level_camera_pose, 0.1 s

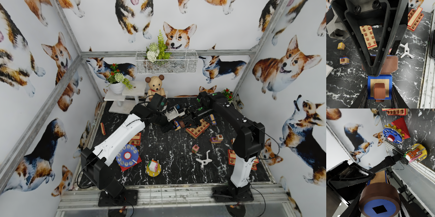R 97 611 425, -89 32 -33, 41 87 -27, 51. L 55 611 411, 63 75 21, 35 -3 -94, 31. Camera 884, 0 76 65, 100 0 0
R524653356411532467541587473051 L514653353563575521535497406031

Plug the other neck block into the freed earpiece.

R523653353412533465543586472009 L517649354569569523532500405000
